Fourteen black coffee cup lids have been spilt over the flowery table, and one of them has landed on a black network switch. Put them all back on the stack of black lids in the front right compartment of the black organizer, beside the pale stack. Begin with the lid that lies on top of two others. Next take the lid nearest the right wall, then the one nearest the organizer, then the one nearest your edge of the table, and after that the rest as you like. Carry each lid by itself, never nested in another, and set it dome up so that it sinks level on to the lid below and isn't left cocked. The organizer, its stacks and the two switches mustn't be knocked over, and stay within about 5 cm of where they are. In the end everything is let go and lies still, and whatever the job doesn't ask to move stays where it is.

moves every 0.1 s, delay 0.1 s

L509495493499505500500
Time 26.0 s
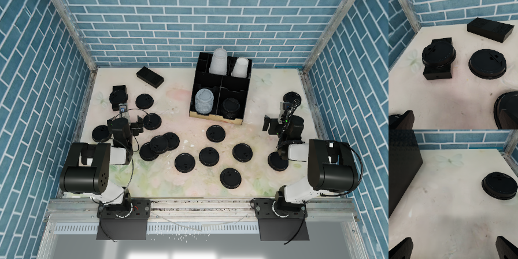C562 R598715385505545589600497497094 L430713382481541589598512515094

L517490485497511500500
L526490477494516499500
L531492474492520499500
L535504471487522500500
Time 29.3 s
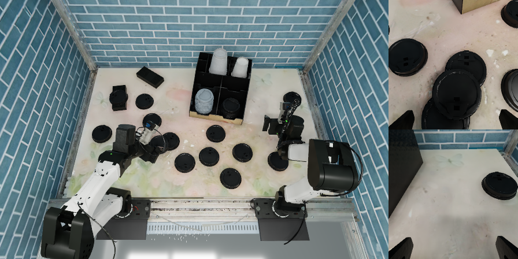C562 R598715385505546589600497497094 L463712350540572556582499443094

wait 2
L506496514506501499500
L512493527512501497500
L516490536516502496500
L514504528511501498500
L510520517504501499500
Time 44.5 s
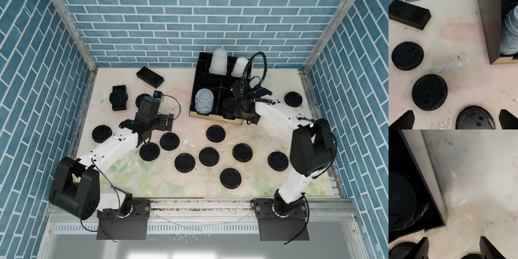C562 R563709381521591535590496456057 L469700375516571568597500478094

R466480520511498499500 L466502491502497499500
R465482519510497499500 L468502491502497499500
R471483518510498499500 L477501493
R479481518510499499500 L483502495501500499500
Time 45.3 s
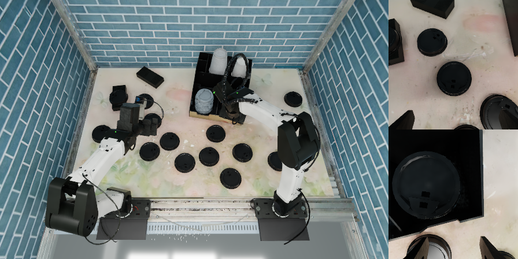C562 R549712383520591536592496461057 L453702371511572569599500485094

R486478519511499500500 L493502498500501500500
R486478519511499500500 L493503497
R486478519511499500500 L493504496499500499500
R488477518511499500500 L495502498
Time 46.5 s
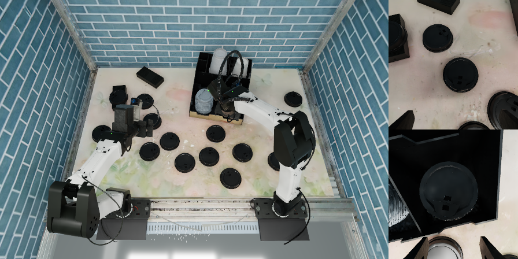C562 R545709387520588543592498462057 L449703370510572568599499486094

R500495503
R499495502
R499496501
R500497500
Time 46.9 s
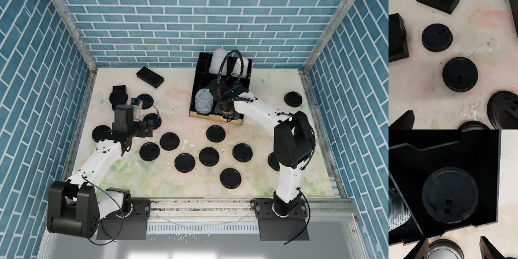C562 R545708388521587544592498461057 L449704370511572568599499486094

R500497500
R500497500
R500497499
R500497499
R500498499
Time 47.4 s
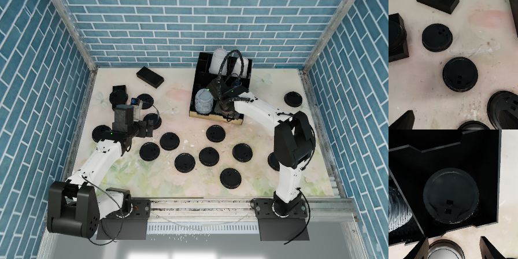C562 R545708388520587545592499461057 L449704370511572568599499486094

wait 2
R500502499
R500502499
R500502499
R500502499
hold
R508493501501494501537
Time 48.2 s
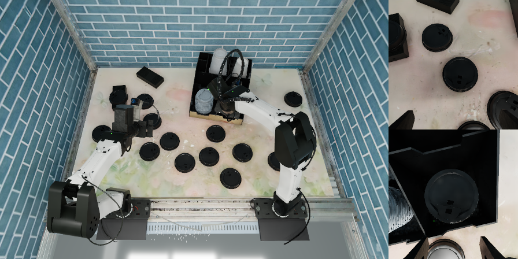C562 R545707388520587545592499461057 L449704370511572568599499486094

R516483504503488502537
R526478503504487503520
R534476506505489503500
R536486506503491502500
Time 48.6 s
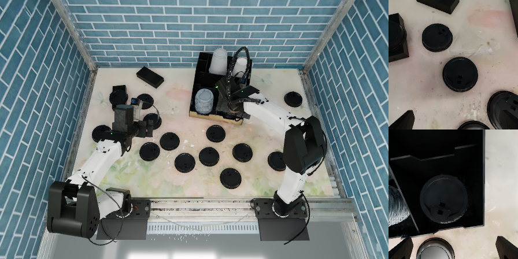C562 R551702388515586549595501469094 L449704370511572568599499486094

R535497506501491500500
R534503507500490500500
R534504508500490500500
R533502510501490501500
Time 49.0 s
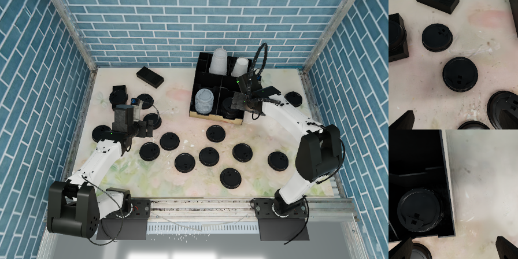C562 R567700389513586550597500475094 L449704370511572568599499486094

R533501512502491501500
R533503513501491501500
R533506514501491501500
R532512515500491501500
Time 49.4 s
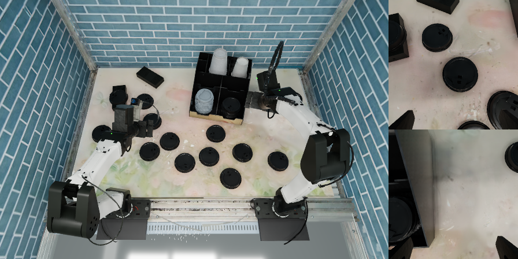C562 R579700391512585551598500478094 L449704370511572568599499486094

R531518516498491501500
R518517513498492501500
R519521515497492501500
R522522517498493502500
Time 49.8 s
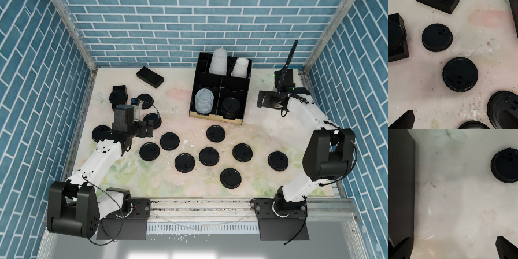C562 R591703394510586549599498483094 L449704370511572568599499486094

R529520521499493502500
R536517524500494502500
R535513527501495502500
R533512527502496502500
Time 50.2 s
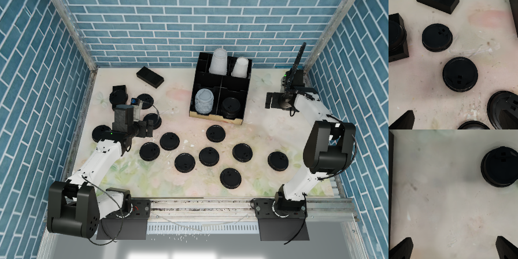C562 R602708396509588546599498485094 L449704370511572568599499486094

R520510521502496502500
R521512521502497503500
R525513523502498503500
R520511522502498503500
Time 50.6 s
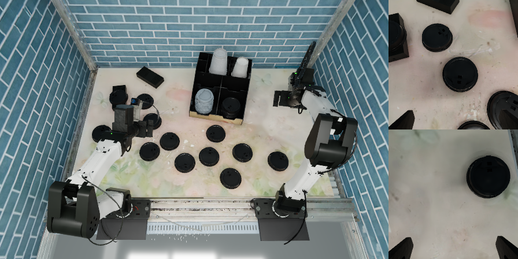C562 R611710401509588547599498486094 L449704370511572568599499486094

R524514522501497502500
R523515523501495502500
R526516526501494503500
R526519522501494503500
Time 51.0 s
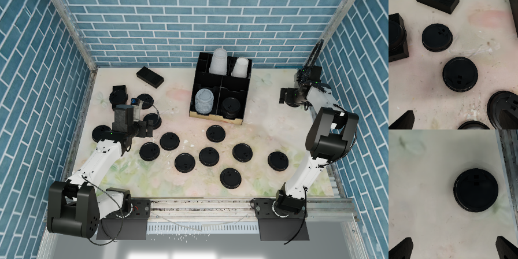C562 R620712406509588547599498487094 L449704370511572568599499486094

R520518519500494503500
R509514513500495503500
R505512513500495503500
R505512510500496504500
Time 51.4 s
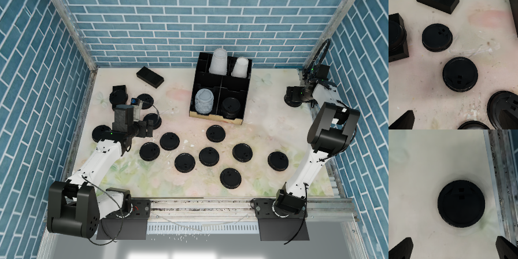C562 R627715411507587548599497489094 L449704370511572568599499486094

R508513511500497504500
R508516509499497504500
R507516508499497504500
R505515507499497504500
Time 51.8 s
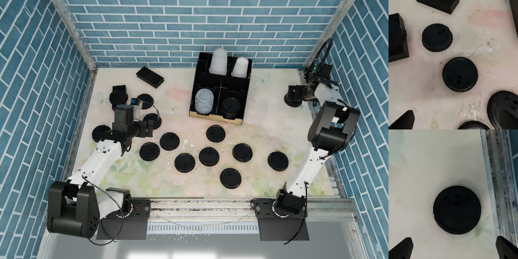C562 R630716413506587549600498491094 L449704370511572568599499486094

R505514507499497503500
R505513507499498503500
R502513506499498504500
R500513504499498504500
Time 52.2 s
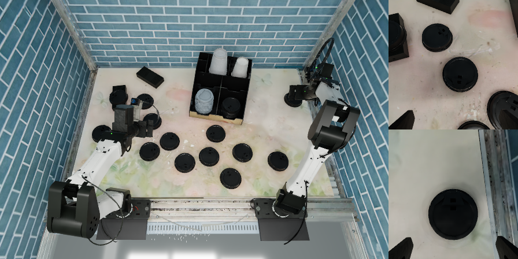C562 R632717415506587549600497493094 L449704370511572568599499486094

R499512503499499504500
R499512503499499504500
R499512503499499504500
R499512503499499504500
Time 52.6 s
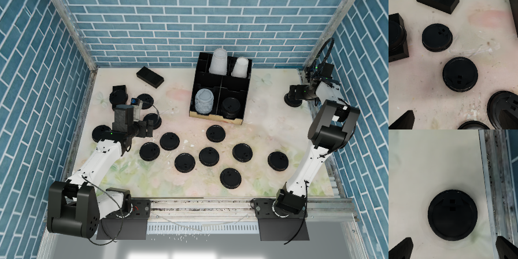C562 R632717415505587549600498493094 L449704370511572568599499486094

R499511501499499503500
R499506500
hold
hold
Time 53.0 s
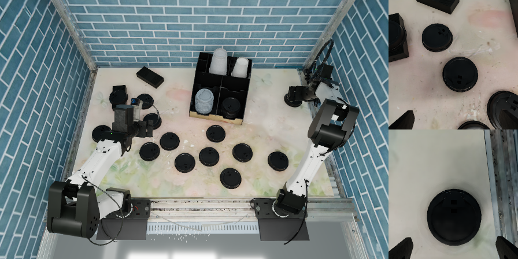C562 R632720415503588548600500494094 L449704370511572568599499486094

hold
hold
hold
R502503512502502499500
R503507522504503499500
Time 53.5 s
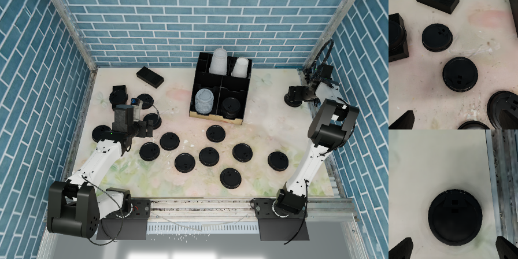C562 R632720416502588548600501494094 L449704370511572568599499486094

R503508522504503499500
R501514515502502499500
R499515509
R499514509
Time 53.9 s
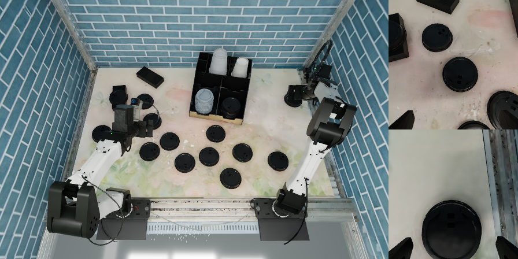C562 R633724420503587549600501493094 L449704370511572568599499486094

R498510508
R498510505
R497510503500502499500
R497512501
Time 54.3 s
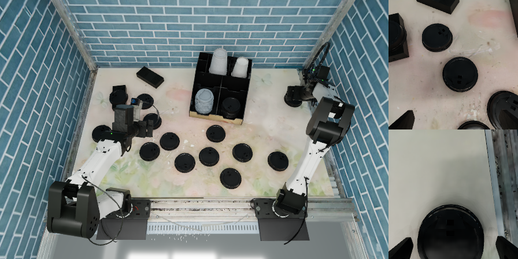C562 R634726422503586551600500493094 L449704370511572568599499486094

R496515499
R496516497498501500500
R496517495497501500500
R496517495497501500500
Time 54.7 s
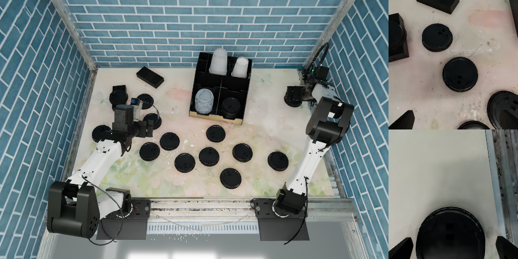C562 R633727422503586551600501493094 L449704370511572568599499486094

R496515495497501500500
R496513496497501500500
R496511496
R496510496
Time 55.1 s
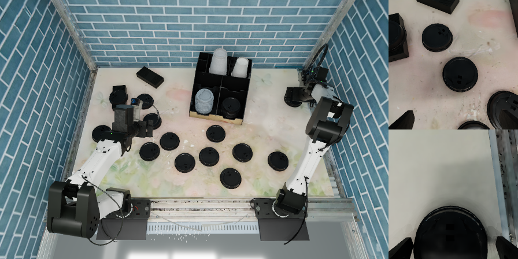C562 R633729421503587550600501493094 L449704370511572568599499486094

R496509497
R497508497
R498506498
R500504498
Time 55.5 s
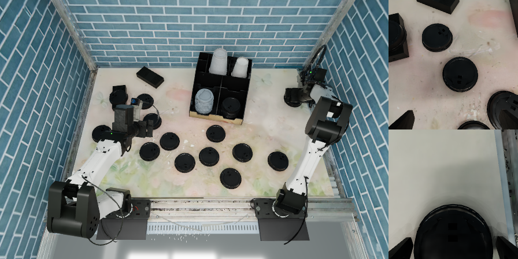C562 R632731421503588548600501493094 L449704370511572568599499486094

R501501499
hold
hold
hold
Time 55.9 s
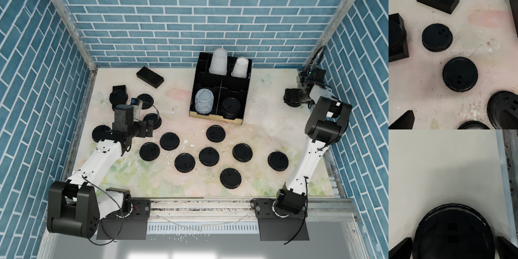C562 R632731421503588548600501492094 L449704370511572568599499486094

R500500499500500500495
R500500499500500500495
R499480500502500500495
R499459500503500499495
R494441496505501499495
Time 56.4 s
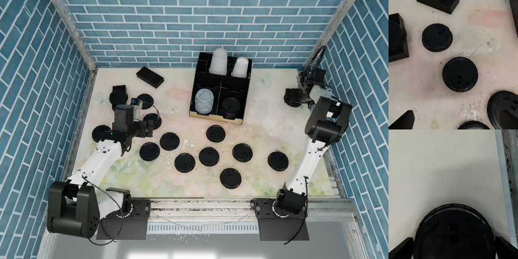C562 R632731421503588548600500492091 L449704370511572568599499486094

R489423492507502498495
R491428497508502497508
R487439491507504498500
R484458483504508499500
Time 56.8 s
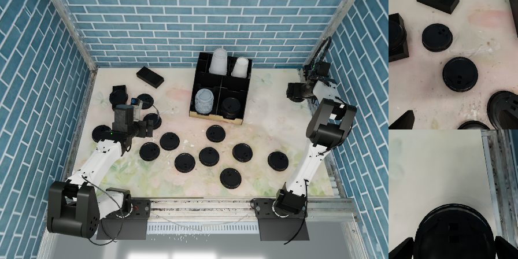C562 R630716419505585552600500491090 L449704370511572568599499486094

R477471473500507501500
R472470471501505500500
R469466474503503500500
R469466474504502499500
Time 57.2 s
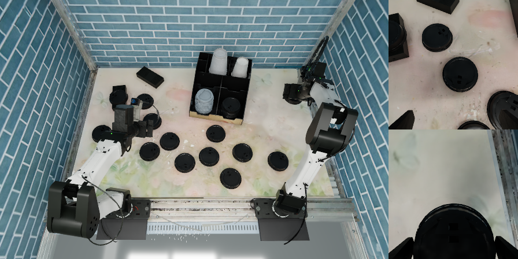C562 R622712411507587549599500486090 L449704370511572568599499486094

R470468476504503499500
R471471476504505499500
R471474477504506499500
R470475477504506500500
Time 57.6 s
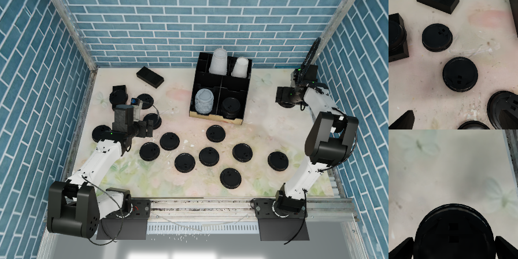C562 R609707402507587549599501484090 L449704370511572568599499486094

R470475478504506500500
R470476479504507500500
R470478479503507500500
R469480480503508500500
